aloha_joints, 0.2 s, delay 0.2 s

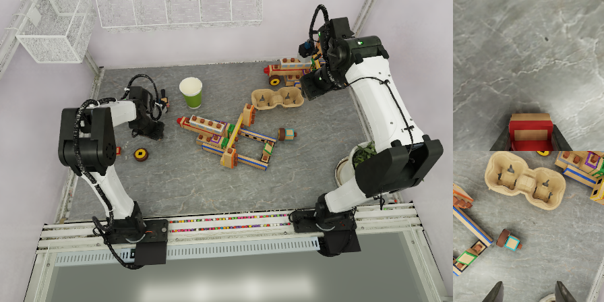R joints 7 86 95 -75 1 -15, 335 -264 265, 41 4 -91, 36 -93 11, 45. L joints -2 107 63 -32 7 20, 370 266 13, 22 -12 -97, -40 -92 2, 31. Camera -163 7 844, 47 -1 -88, -6 -100 -2
[-0.043, 1.870, 1.092, -0.551, 0.116, 0.346, 0.34, 0.129, 1.505, 1.663, -1.300, 0.019, -0.264, 0.49]

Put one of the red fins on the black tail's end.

[-0.070, 1.569, 0.951, -0.712, 0.108, 0.317, 0.00, 0.129, 1.505, 1.663, -1.300, 0.019, -0.264, 0.50]
